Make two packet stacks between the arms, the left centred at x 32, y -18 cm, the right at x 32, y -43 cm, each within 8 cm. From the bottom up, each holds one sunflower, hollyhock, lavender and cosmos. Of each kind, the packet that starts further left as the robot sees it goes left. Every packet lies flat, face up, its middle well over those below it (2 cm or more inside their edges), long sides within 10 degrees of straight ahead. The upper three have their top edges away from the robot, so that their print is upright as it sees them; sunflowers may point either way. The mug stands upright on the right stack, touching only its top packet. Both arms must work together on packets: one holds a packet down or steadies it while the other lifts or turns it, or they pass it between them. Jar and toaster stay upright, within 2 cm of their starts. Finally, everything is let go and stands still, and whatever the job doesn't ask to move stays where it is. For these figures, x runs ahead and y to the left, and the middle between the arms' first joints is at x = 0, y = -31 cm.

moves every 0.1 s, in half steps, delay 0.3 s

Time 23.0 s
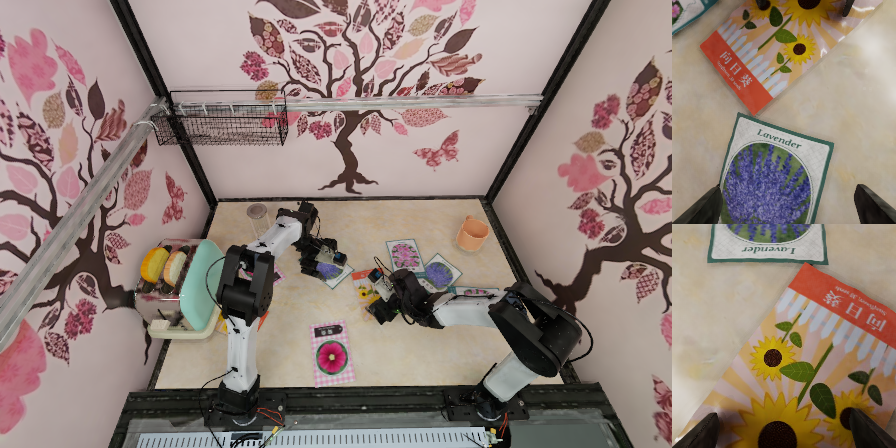C549 R520716354452575546568498573086 L488702375550586492455518412085

R518514480493502492500 L500506496
R518514480493502492500 L500506496
R518514480493500492500 L500506496
R518512480493500492500 L500506496
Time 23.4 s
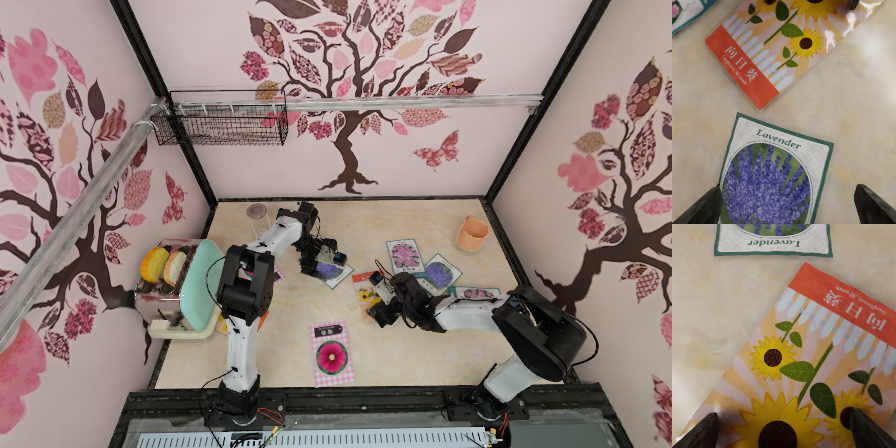C549 R521716352452575546568499573086 L488702375550586492455518412085

R518512480493500492500 L500504496
R518512480493500492500
R518512480493500492500
R518512480493500492500
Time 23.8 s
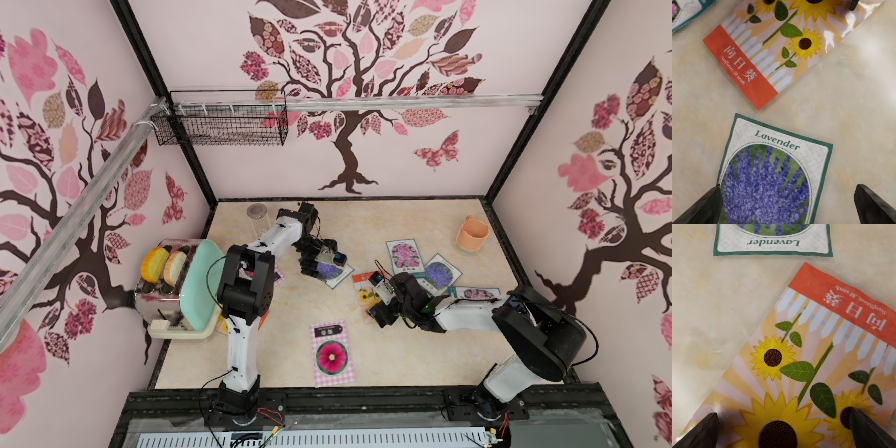C549 R521716352453575546569499573086 L488702374550586491455517412085

R518514482492500494500
R513514486492500494500
R510512489494500495500
R509512491494500495500
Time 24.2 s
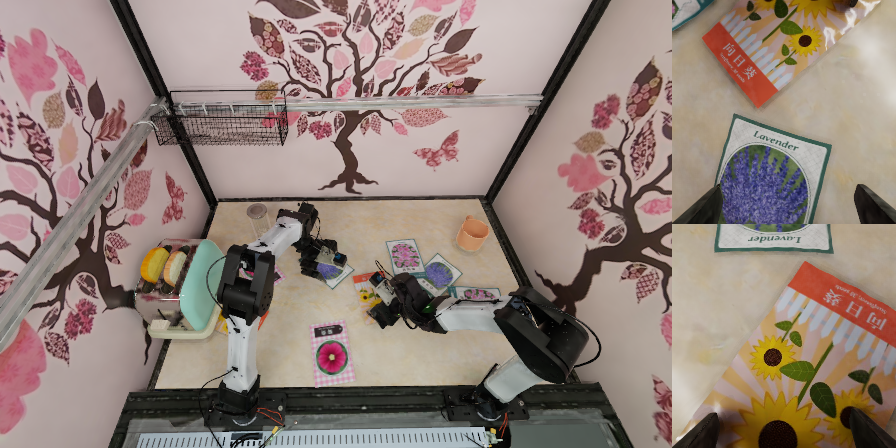C549 R521716351453576546568499573086 L488703374550586491455517412085

R509512491495500496500
R509512491495500496500
R509512491495500496500
R508512493495500496500
R508512493495500496500
R508512493495500496500
R508512493495500496500
R509512491495500496500
R509512491495500496500
R510512474495506496500
R510512456495512496500
R518512440495520496500
R525514434495524497500
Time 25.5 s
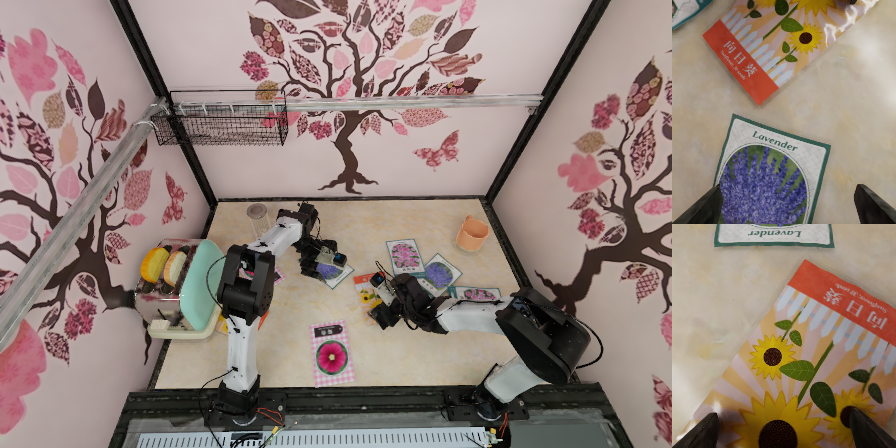C549 R522716351454576545569499573086 L488703374550586490455516412085

R543514447495528497500
R558514462493532497500
R567514481494528495500
R570516494495522496500
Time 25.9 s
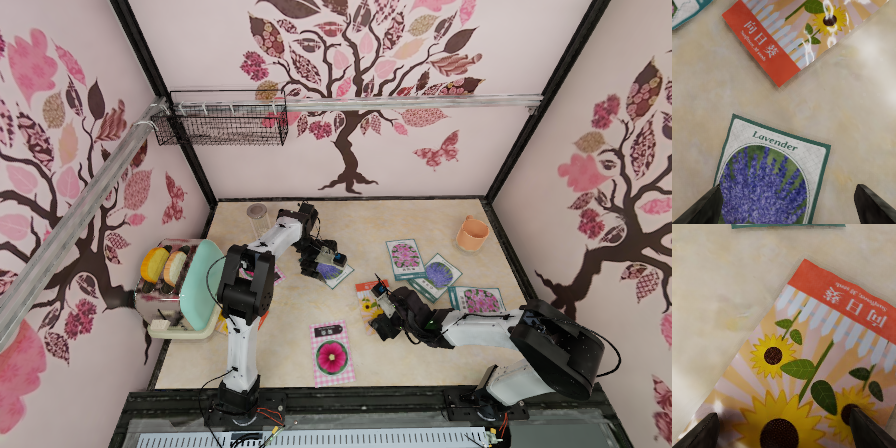C549 R523716342456576548573498569086 L488703374550586490455516412085

R552508498496516494500
R535500501496510494500
R521480501496508494500
R515460505497506496500
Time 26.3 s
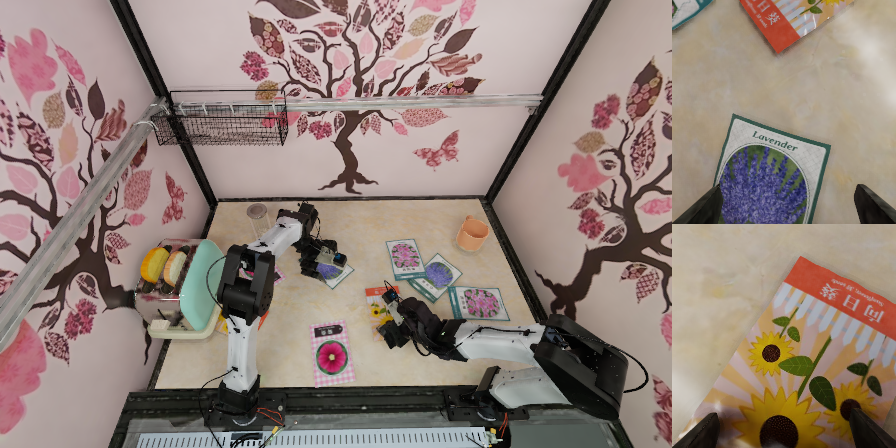C549 R530716338460576551579500561086 L488703374550586490455516412085

R509438509
R498418517504506502500
R489426523508504506500
R488446525507504508500
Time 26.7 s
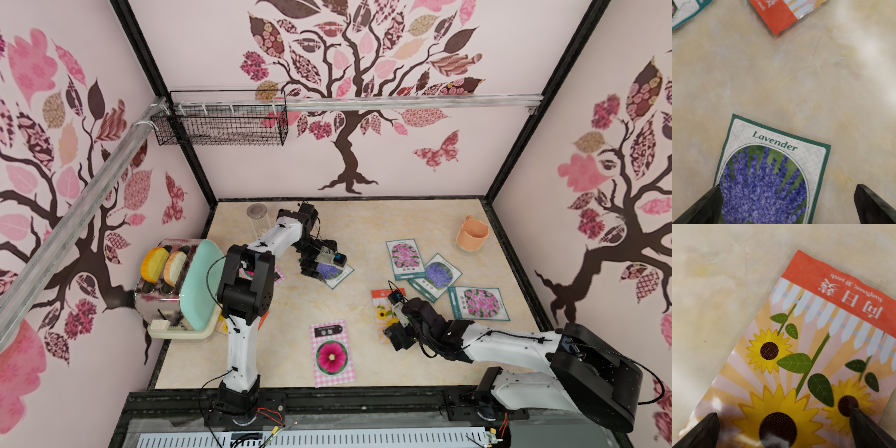C549 R534716335465580549580498560086 L488703374550586490455516412085

R492468521508504506500
R489470523507504508500
R483464527510504511500
R481462531512504512500
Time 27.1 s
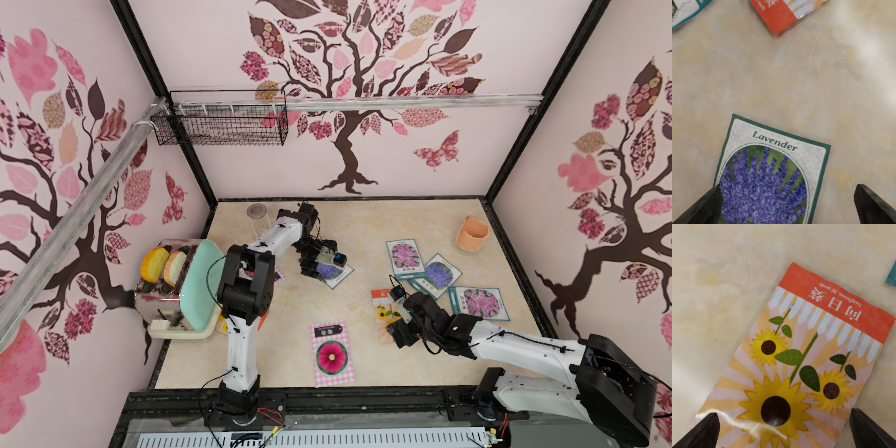C549 R535710335467582547580498560086 L488703374550586490455516412085

R478460532514504513500
R478460532514504513500
R478458532514504513500
R478460532514504513500
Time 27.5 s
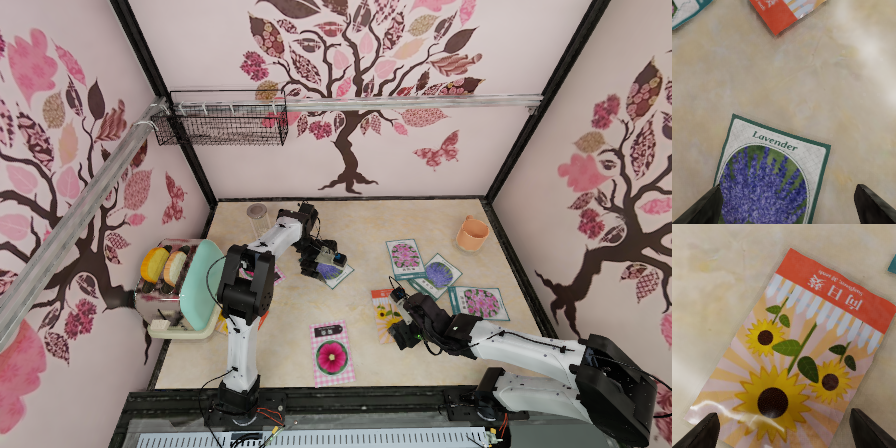C549 R536711334469583546580497560086 L488703374550586490455516412085

R477458533514504513500
R477458533514504513500
R477458533514504513500
R500500500500500500500
hold
R498498504
R492488512505502504500
R485482517507502508500
R484480519509502509500
R482480520508502511500
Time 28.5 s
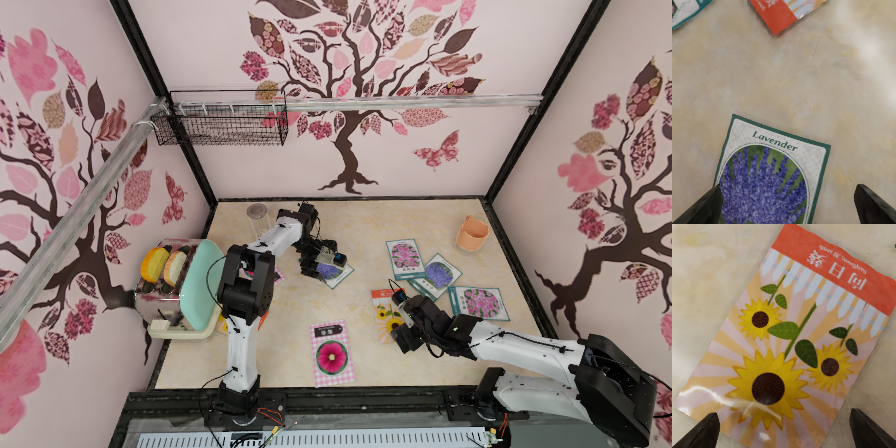C549 R539713332472586543580496560086 L488703374550586490455516412085

R482480520508502511500
R477482525502498505500
R468488538487490494500
R458492551474482485500
R452484554476480491500
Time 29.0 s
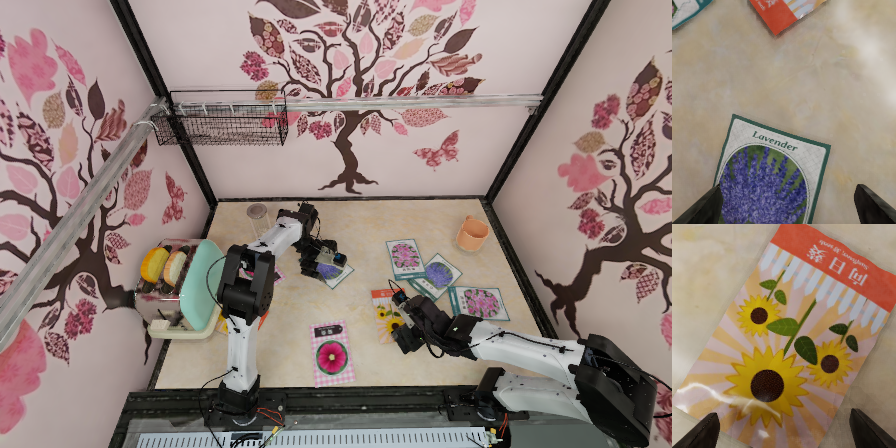C549 R539714331473586542580496560086 L488703374550586490455516412085

R462482537487484500500
R479484516496488505500
R484486510501492507500
R482484518505496507500
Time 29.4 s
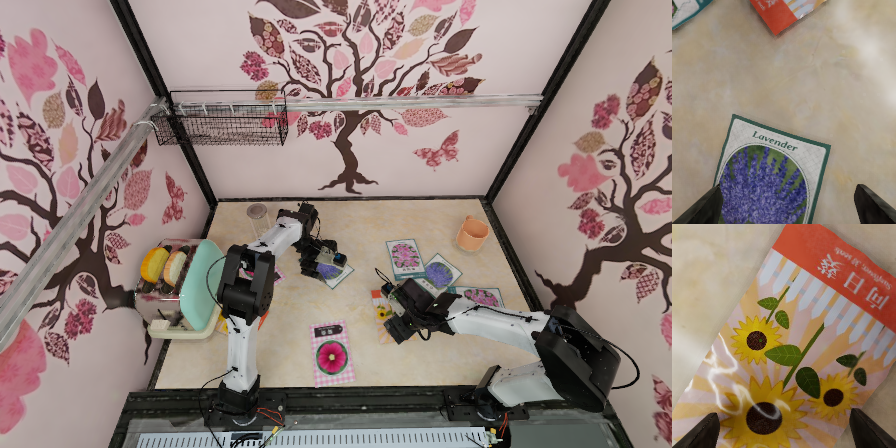C549 R536715336480594529577497564086 L488703374550586490455516412085

R480482524506498510500
R479480525506498510500
R479480525508498511500
R478480527509498509500
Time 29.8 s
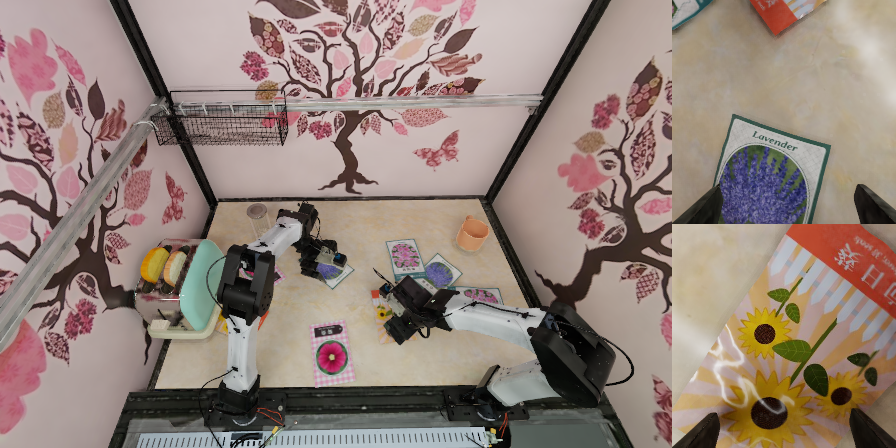C549 R536716335481595524575498567086 L488703374550586490455516412085

R477480529509498509500
R477480529508498511500
R477480529508498511500
R477480529508500511500
R477480529509500509500
R477480529509500509500
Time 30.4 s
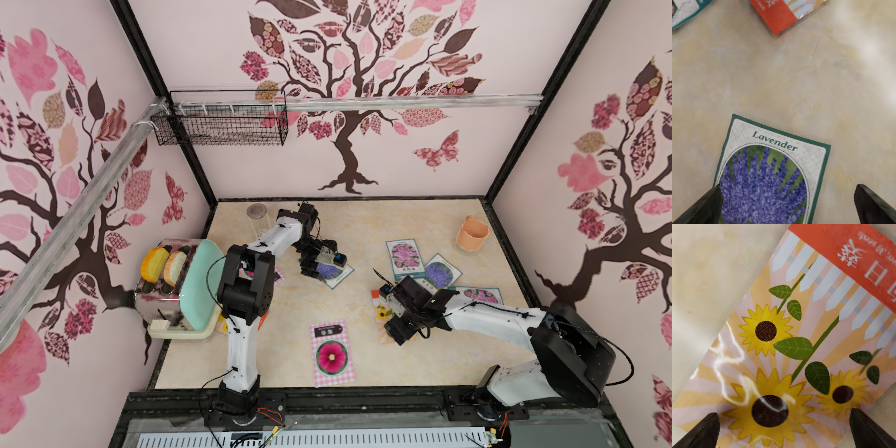C549 R536716334481595523574499567085 L488703374550586490455516412085

R500500500500500500500
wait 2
R495496511
R492494512
R492494512
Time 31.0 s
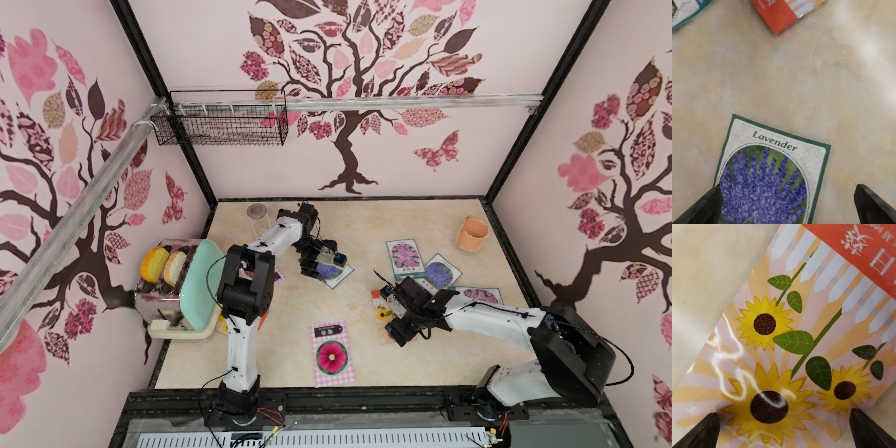C549 R537717333482596522574499567085 L488703374550586490455516412085

R476472531510500511500
R462450551517500519500
R462450551518500518500
R462454546516500517500
R469462536513500515500
R474468532514500513500
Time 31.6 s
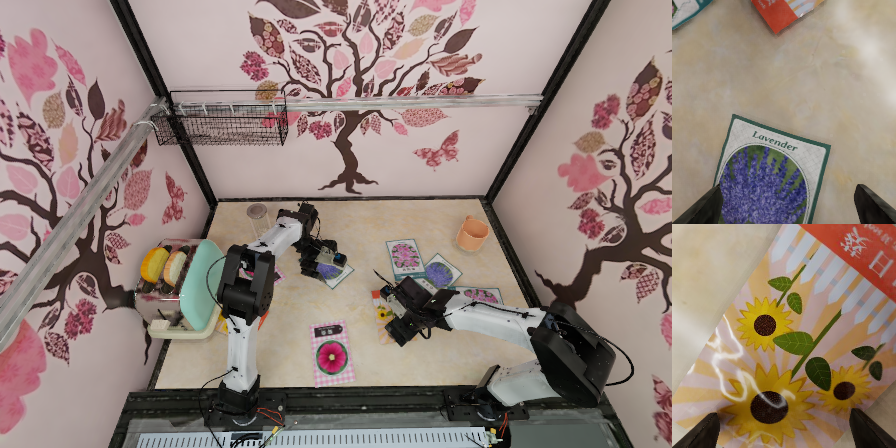C549 R537716334482596522574499567085 L488703374550586490455516412085

R474468532514500513500
R474468532512500512500
R474468532512500512500
R474468532512500512500
R474468532512500512500
R474470532512500512500
R478474527512500512500
R484482519509500509500
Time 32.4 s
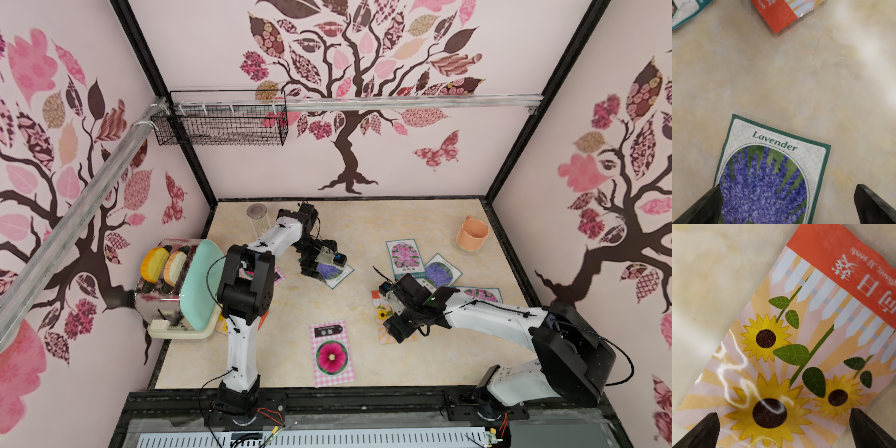C549 R536714335480595524574499567085 L488703374550586490455516412085

R489488513505498507500
R491488514505498507500
R490488511505498507500
R490488511506500505500
